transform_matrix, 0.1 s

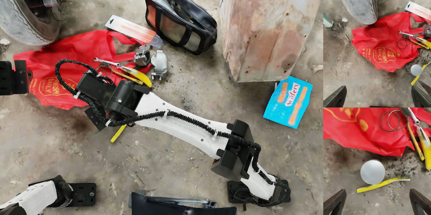R 253 153 132, 29 24 -93, 62 -79 -1, 94. L 270 361 312, 49 3 -87, 3 -100 -1, 94. Camera 32 38 834, 29 -5 -96, -2 -100 4
right matrix: 0.728 0.619 0.294 0.253 0.571 -0.786 0.238 0.153 0.378 -0.005 -0.926 0.132; gripper: 0.094
left matrix: 0.873 0.026 0.487 0.270 0.015 -1.000 0.025 0.361 0.487 -0.015 -0.873 0.312; gripper: 0.094

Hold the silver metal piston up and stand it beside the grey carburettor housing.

right matrix: 0.699 0.661 0.271 0.253 0.618 -0.750 0.236 0.164 0.359 0.002 -0.933 0.103
